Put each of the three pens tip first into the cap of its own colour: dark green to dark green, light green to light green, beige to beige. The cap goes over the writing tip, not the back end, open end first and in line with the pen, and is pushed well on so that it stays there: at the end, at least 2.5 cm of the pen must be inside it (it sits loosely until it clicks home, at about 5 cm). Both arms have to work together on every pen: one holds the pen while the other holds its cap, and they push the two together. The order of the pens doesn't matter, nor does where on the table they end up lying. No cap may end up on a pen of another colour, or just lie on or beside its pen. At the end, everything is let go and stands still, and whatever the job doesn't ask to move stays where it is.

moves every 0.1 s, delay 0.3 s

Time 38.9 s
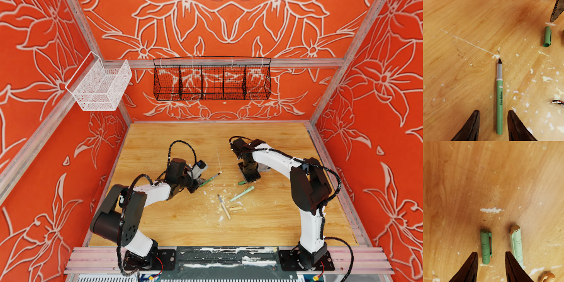C550 R544715363510600502531499405032 L490709365561563548562501421033

R499506502 L501513492497502500500
R498511503 L502519490497502500500
R497514504 L502523489497502500500
R497514504 L502520490
R498510502 L503511494
R499509501 L504507497
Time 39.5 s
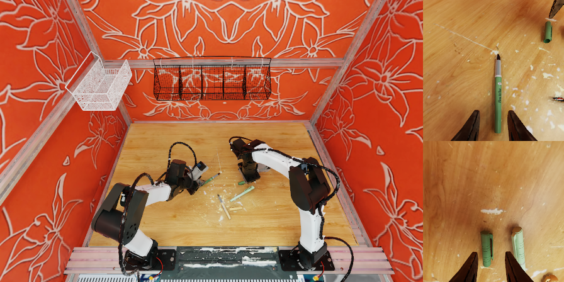C550 R544717364510600502531499405032 L489714363560565546561499421033

R499508500 L503507497
R499510500 L503510495
R500510500 L503512494
R500511500 L503512494
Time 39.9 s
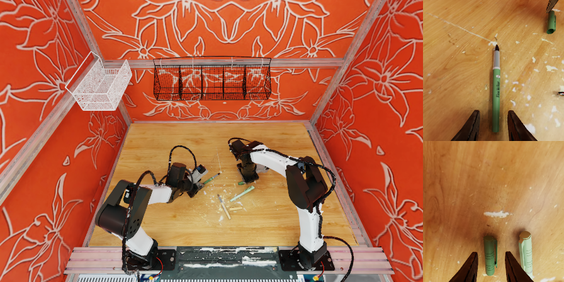C550 R543719365509600502531499405032 L489716363561564547561500421033

R500508500 L503509495
R500505500 L503506495
R500503499 L503503495
R500502499 L503504495
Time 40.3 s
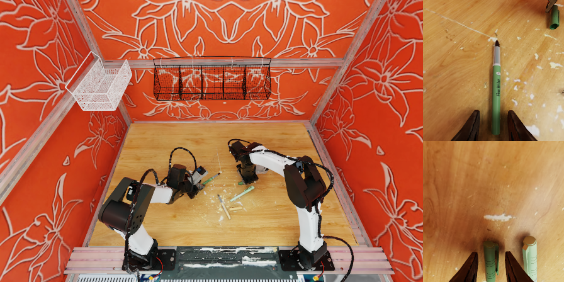C550 R543722365510600502531499405032 L489719363560565547561500421033

R501502498 L503505494
R501502498 L502505494
R501502498 L502505494
R501502498 L502505493
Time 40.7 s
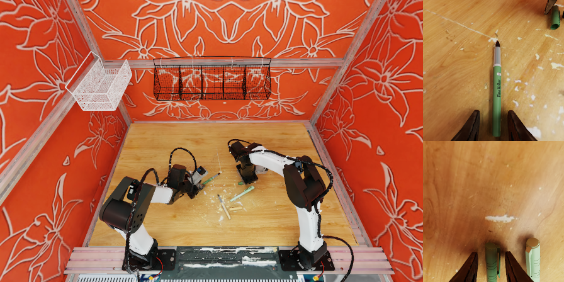C550 R543722365509600502531499405032 L489719363561564547561500421033

R501502498 L502505493
R500501499 L502505494
L503504494
L503504494
L502504494
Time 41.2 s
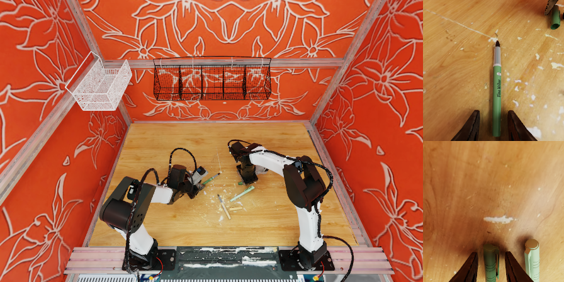C550 R543723365510600502531499405032 L489719363561564547561500421033

L503504494
R500500500500499500467 L503504494498502500467
R500500499500499500467 L503504494498502500467
R500500499500499500485 L503504494498502500488
R500500499500499500485 L502504494498502500493
R500500499500499500485 L503504494498502500493
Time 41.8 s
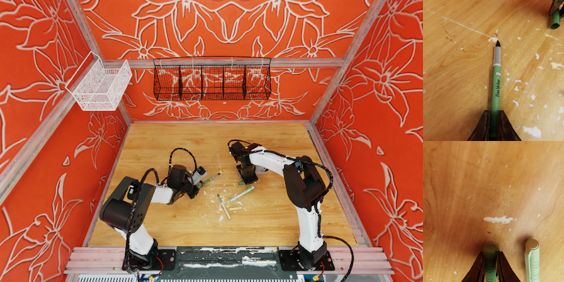C550 R543723365509600502531499405016 L489719363561564547561500421009

L502504494498502500493
R501486500 L504490494
R501472500500498500490 L505476494
R506459505500496500490 L515463495
R510447511500493501490 L526452498500502500493
R517456514500491502490 L536461499
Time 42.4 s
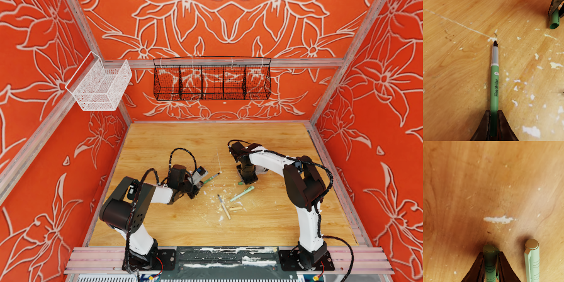C550 R544722364510599501531498405016 L489718362561565546561499421009

R521468513500490502490 L538477497498499502493
R518480508499491502490 L529492497496498502493
R515483510500490502490 L529498499496497503493
R512483514501490503490 L530501503497496502493
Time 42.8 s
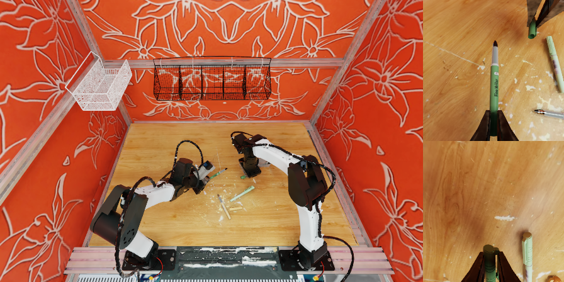C550 R548713370510599501535497406016 L501704362565562545556501417009

R510484514501490504490 L530501504498496502493
R509489513501491504490 L528501503499496501493
R506494510500491504490 L523501506500496500493
R502497508500491504490 L518500507501496500493
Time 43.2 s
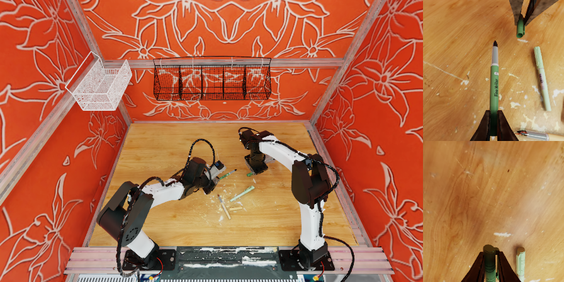C550 R555711373510599501540496408016 L512705360564565541554500416009

R496500508501493503490 L514501505502498499493
R492504508502495503490 L511500504502499498493
R490505508502496502490 L509500503502500498493
R490505507502497502490 L508501501502501498493
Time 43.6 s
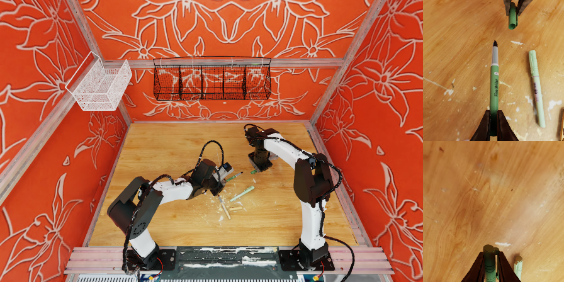C550 R558711375510600501545496411016 L517708360562567540555499416009

R491506506502497501490 L508502499502501498493
R491505506502497501490 L508503497501502498493
R491505505502497501490 L507505496500502498493
R491504504502497501490 L505506495
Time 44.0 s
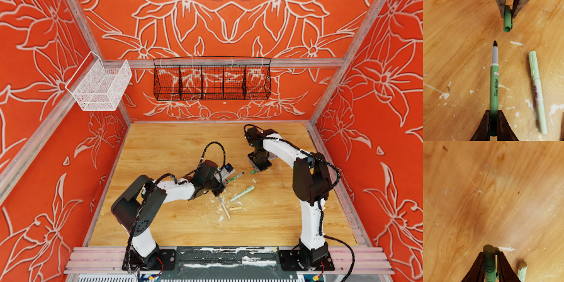C550 R558714376510600501546497411016 L519709360563566541554500416009

R492502502502497500490 L504505495
R493501501 L503503496
R494501500 L503502497
R495501499 L502502497
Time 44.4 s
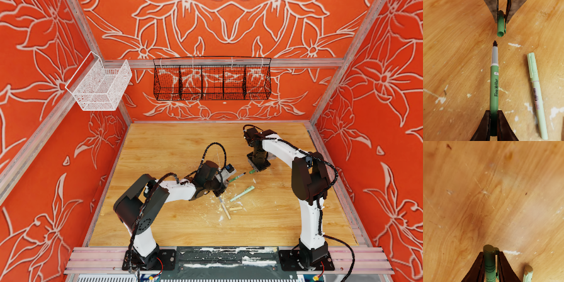C550 R557715378509600503546498411016 L520710360564565540553500415009

R495501499 L502502496
R495501499 L502502496
R495501499 L502502496
R495501499 L502502496
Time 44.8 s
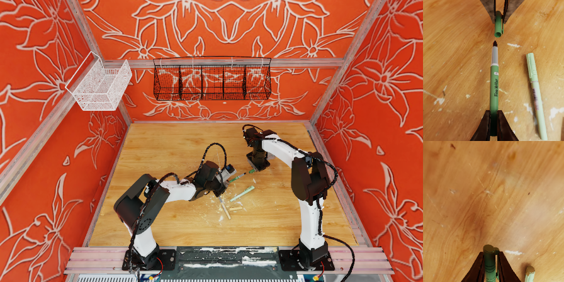C550 R556715378509599504546499411016 L520710360565565540553500415009

R495501499 L502502496
R495501499 L501502497
R497501499
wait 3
R495500498 L498501502
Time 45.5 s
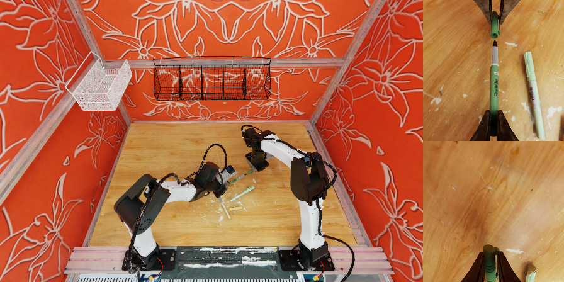C550 R555715378509599504547499412016 L521711359565565540552500415009

R492500497 L496501504500499500493
R492500497 L496501505
R492500497 L496501504
R493500497 L497500504
R494499497 L497500504
R492499496 L497499505
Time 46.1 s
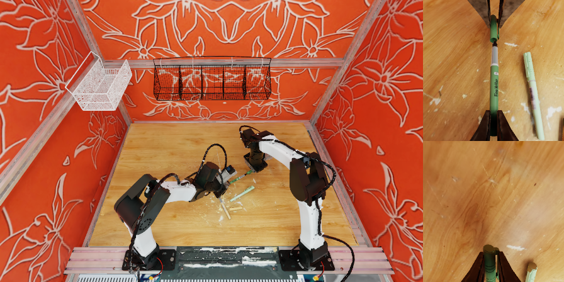C550 R553716377510599504550499413016 L521711359565565539552499415009

R490499496 L497498504
R490499496500503502490 L497498504
R493499497500503502490 L497498504
R495499498500503502490 L498498503
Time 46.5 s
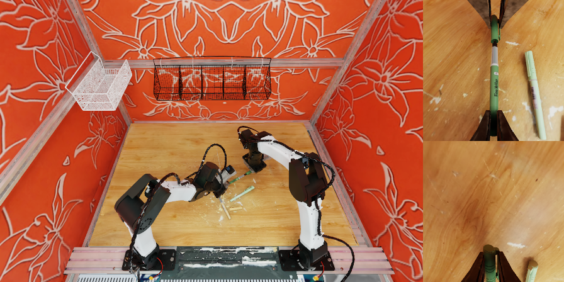C550 R552716376510599504550499414016 L520711359565565540553499415009

R496500499 L498498503
R496500499 L498498503
R496499498 L498498503
R496500498 L498498503
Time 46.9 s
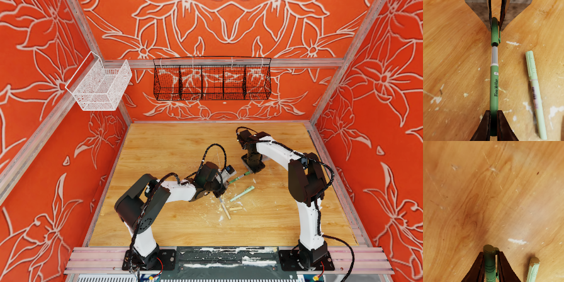C550 R551716376510599504549499413016 L520711359565565540553499415009

R496500498 L498498503
R497499498 L499498502
R497500497 L499498502
R497499497 L500498502
R497500497 L500498502
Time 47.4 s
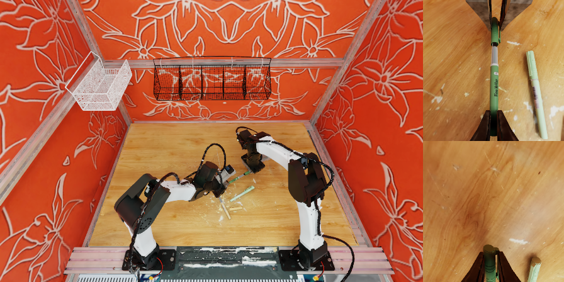C550 R550716376510599505549500413016 L520711360565565539553498415009

R497499497 L500498502
R497499497 L500498502
R497499497 L500498502
R497499497 L500498502
R497499497 L500498502
R490500493 L500499501
R483500489 L500500500501499500493
R477500485
R476499484499501501490 L501500500
R481500487 L501500500
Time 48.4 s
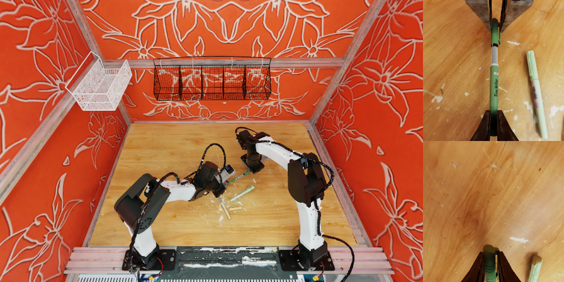C550 R548716375509600505548500412016 L520711359565565539553498415009

R486500489 L501501500
R492505493 L501506501
R492510493 L501510501
R492512495 L502512502
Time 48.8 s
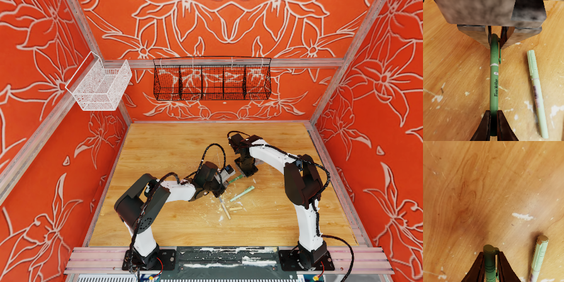C550 R542716371508600504548500412016 L520712359565565539553498415009

R492511496 L502511503
R493509498 L501509503
R494508498 L501508503
R495508499 L501508503
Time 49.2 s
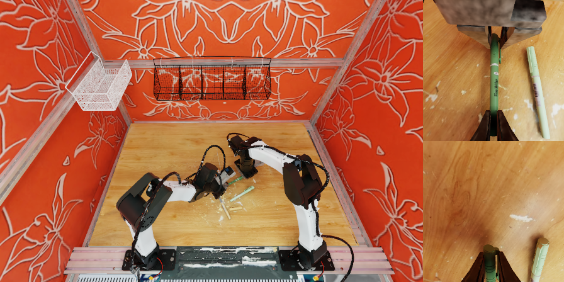C550 R542719370509600503547499412016 L520715359566565538552498415009

R496508500 L501508503
R497507500 L500507503
R497504500500500502518 L500504503502498500526
R496502500500499502518 L500502503502498500526
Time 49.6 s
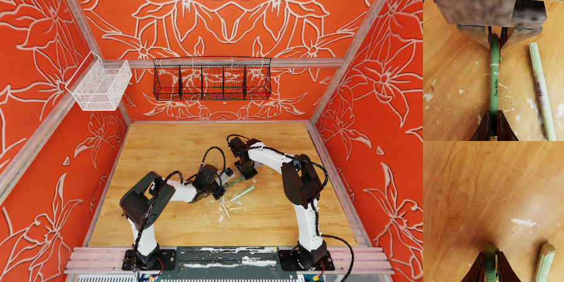C550 R542721370509599504547499412016 L520717359566565538552498415009

R496501500500499502515 L500501503502498500519
R497500501 L499503501
L499504500
L498505500
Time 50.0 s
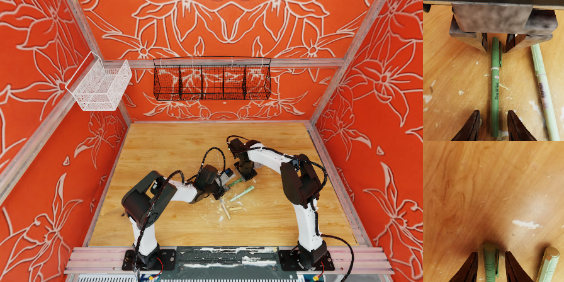C550 R541722370509600504547499412032 L520717360566564539552498415033

L498505499
L498505499
L498505499
L498505499
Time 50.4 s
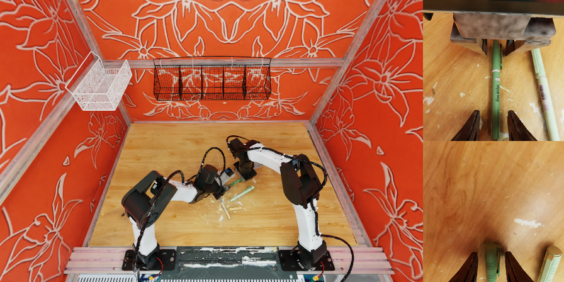C550 R541722370508600504548500412032 L520717360566563540552499415033

L498505499
L498505499
L498505499
L498505499
L498505499
L498505500
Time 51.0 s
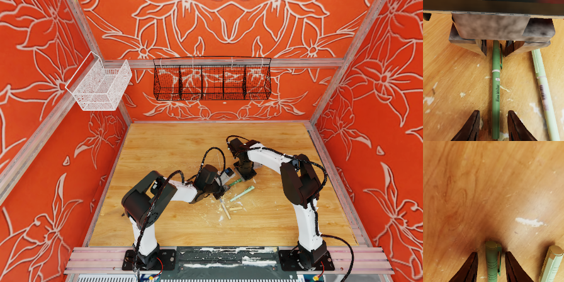C550 R541722370507600504548500412032 L520717360566563540553499415033

L498505499
L498505499
L498504499
L498504499
R501486500500499499500 L498491498499498501500
R501472500500497498500 L498476498499497501500
R501458501502489497500 L497463496499493501500
R500448504505482496500 L499449496500489499500
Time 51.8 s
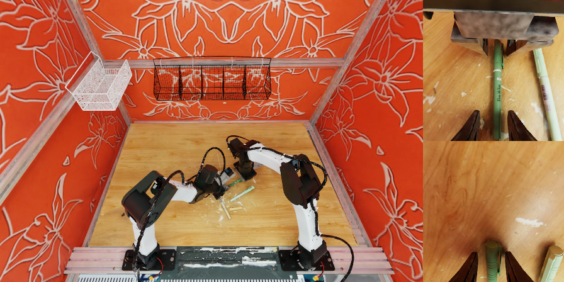C550 R541722370508600504548499412032 L520717360566563541553499415033

R502453503507476494500 L500453494500487498500
R502458502508473493500 L498467491499485499500
R502468503509471493500 L493484489497483500500
R502476505510471493500 L491493488497483501500
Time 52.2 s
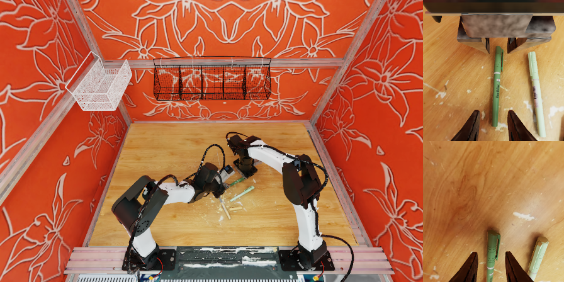C550 R541714370510599504559498419032 L520706359564563545558499419033

R502481503511471494500 L490496488497482500500
R501485500511471495500 L488497488498482500500
R497485498512471496500 L489496488498481499500
R494483499514471497500 L488495489499481499500
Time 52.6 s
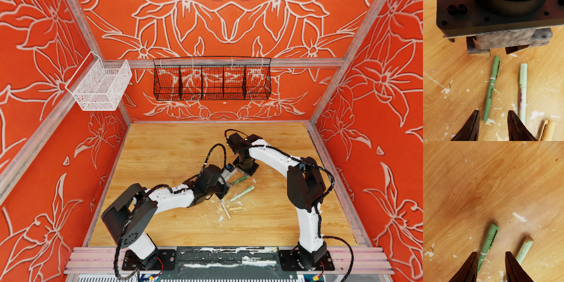C550 R543710369513598511579496438032 L520702355558563551568498427033

R493483498515471498500 L488495490499481499500
R492483499515471499500 L487495490499481499500
R491483500516472500500 L487496490499481499500
R490484501516472501500 L487496489499481499500
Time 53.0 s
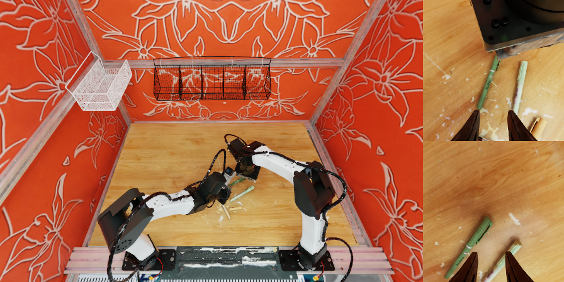C550 R543710365513597520593496463032 L519702350551564558577496437033

R489484500516472502500 L486497489499481499500
R488483500516472503500 L485497489499481499500
R486483500516471504500 L485496490499480500500
R484483500516471505500 L485495490499480500500
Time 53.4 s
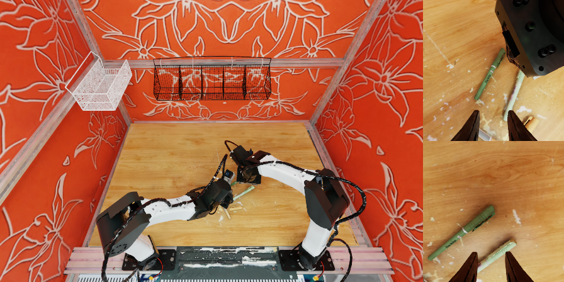C550 R543710361506595529599497490032 L519701346544564564585494448033

R482483499515471507500 L487494491499480499500
R481483498514471508500 L489490492500480498500
R480483497514470509500 L490490493500480499500
R479482496514470509500 L489492492500481500500
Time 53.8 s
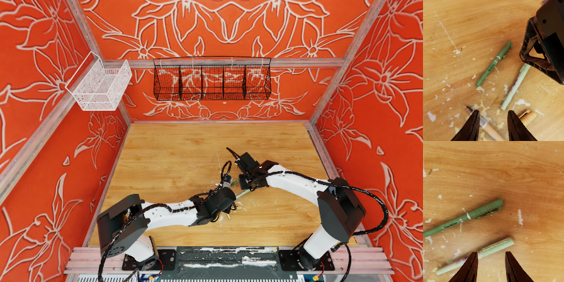C550 R543710357496593538598497517032 L517703342534566567592492461033

R479482496514470510500 L488495492500481501500
R479482496514471511500 L486500491500481502500
R480482496513471512500 L486501490500481503500
R481482496513471512500 L486500490500481503500
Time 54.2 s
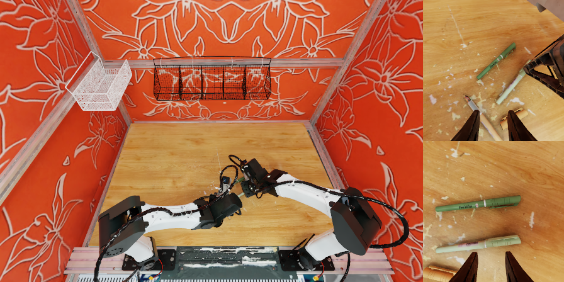C550 R541710353481590540590499544032 L517700338527565571596487475033

R481481496513471513500 L486498491500481503500
R480480494513470514500 L485498491500481503500
R479480493512470514500 L484499491500481504500
R479480492511470515500 L483499490501481505500
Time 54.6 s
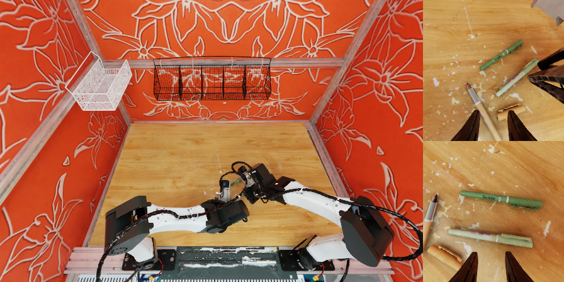C550 R539711348465586538575501566032 L517701334518567572598486489033

R480480491511469515500 L483499489501481505500
R481481489510469515500 L482499489501482506500
R481480487510469516500 L481498489502482506500
R481480486509469516500 L480497490502482507500
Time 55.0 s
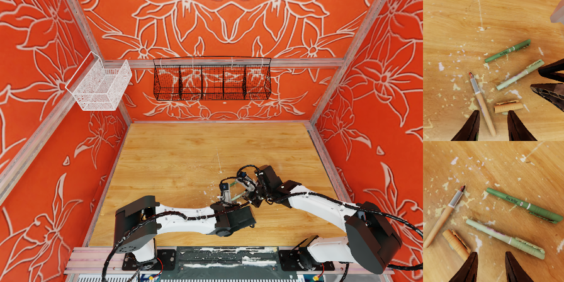C550 R537710344449581529554504584032 L518701331508570571599484505033

R482482484508469516500 L481497493502483507500
R483484483507469516500 L481497497502483508500
R484487481504468515500 L481497500503484508500
R486488480503469515500 L482496500503484508500
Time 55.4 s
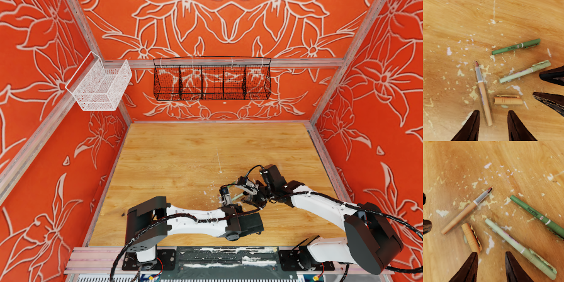C550 R534708340434573517529504595032 L518702327498572569596482521033

R486488483502471515500 L482499500502485508500
R486487488503473515500 L482501500502486509500
R489491495503481511500 L485506498500491508500
R493494499503489508500 L487509497499495507500
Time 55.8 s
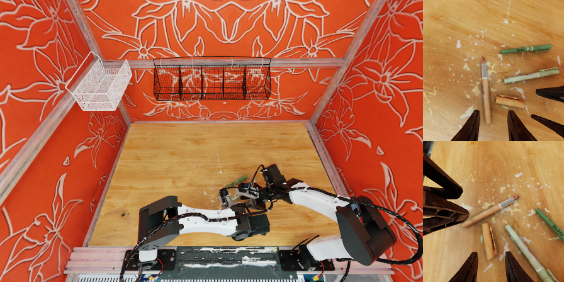C550 R531710334426567497502506600032 L518703327488573568592482536033

R496495502503495505500 L490509495498498505500
R496496505503498504500 L492509495498499505500
R497498505502499503500 L492510495498499505500
R497499506501500502500 L491512495497500506500
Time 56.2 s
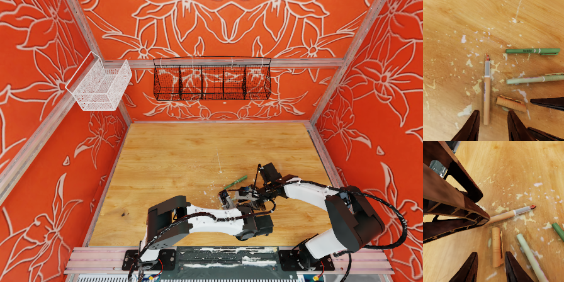C550 R530711332424564488487504599032 L519705327485574566589481542033

R498500506 L490512496497500506500
R498502507501501501500 L489511496497500507500
R499502507502502501500 L488512495498500508500
R499500506 L487509495498501508500
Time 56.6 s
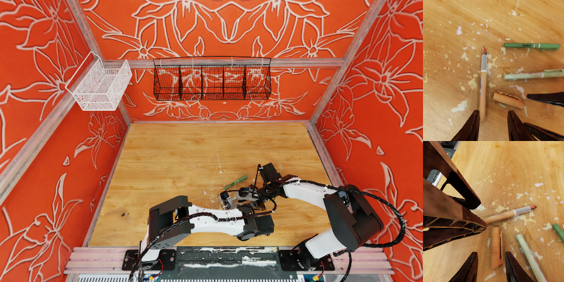C550 R530712333425564487487504599032 L521708326488576564588478543033

R499499505 L485507496499500509500
R499498505 L484504497500500509500
R499497504 L484503498500500509500
R499497504 L483503498500500509500
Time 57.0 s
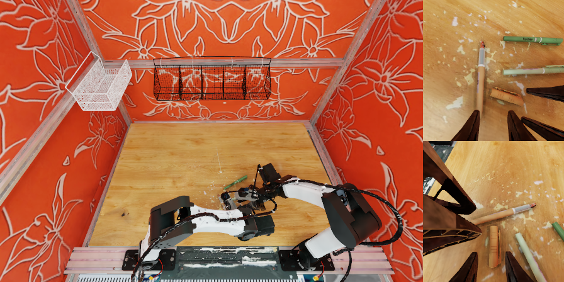C550 R530713333425565488487503599032 L522710326489577563587478543033

R499497504 L483503498500500509500
R499497504 L483503497500500510500
R499497504 L483503497500500510500
R499497504 L483503498500500510500
R498497503 L483503498500500510500
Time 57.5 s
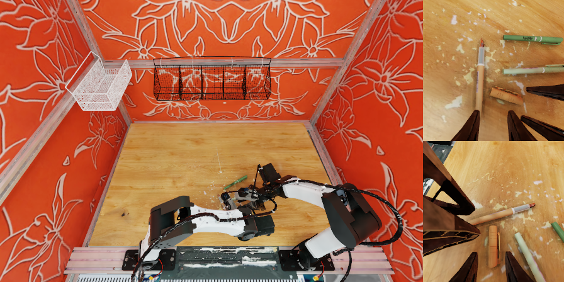C550 R530713334425565489487502599032 L523710326489577563587477543033

R498498502 L483503498500500510500
R499498501 L483503498500500510500
R499498501 L483503498500500510500
L483502498500500509500
L485501499500500508500
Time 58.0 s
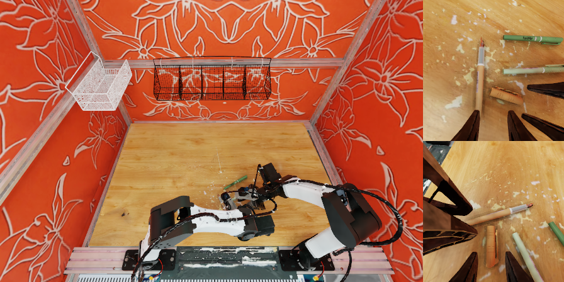C550 R530713334424564490488502599032 L522710326489577563587478543033

L489500499501500506500
L491499500501500505500
L492499500501500504500
L492499500501500504500
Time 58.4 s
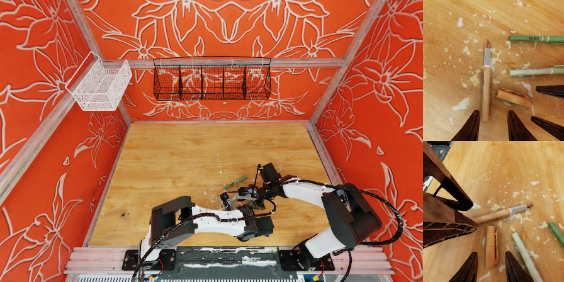C550 R530713334424564490488502599032 L520711325485577562588482543033

L493499500501500504500
L493499500501500503500
L493499500501500503500
L493499500501500503500
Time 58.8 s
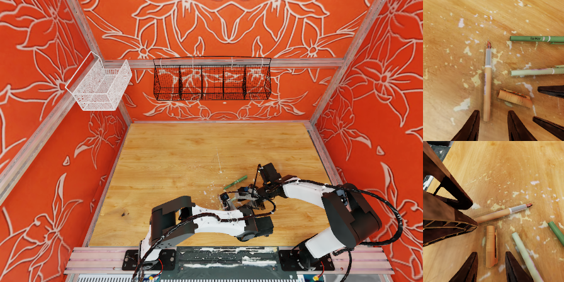C550 R530713334424565490488502599032 L520711325485577562588483543033

L494498501501500503500
L494498501501500503500
L494498501501500503500
L494498500501500503500
L495498500
L495498501
L496498501
L497498501
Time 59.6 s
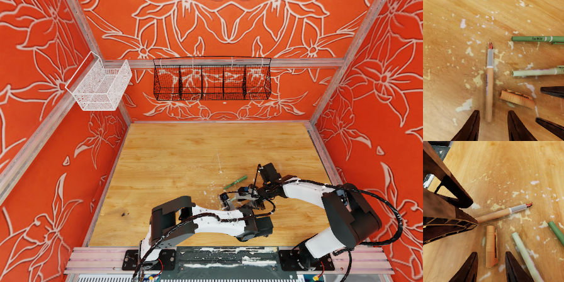C550 R530713334424565490488502599032 L519711325484577562589484543033

L497498501
L497498501
L497498501
L497498501
L498498501
L498498501
L499498501
hold
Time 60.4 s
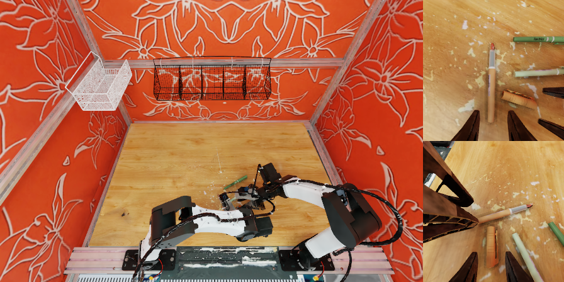C550 R530713334424564490488502599032 L518711325483577562589485543033

hold
R499507500 L501506501
R499513499 L502511501
R499517498 L502515501
R500520495 L504516501
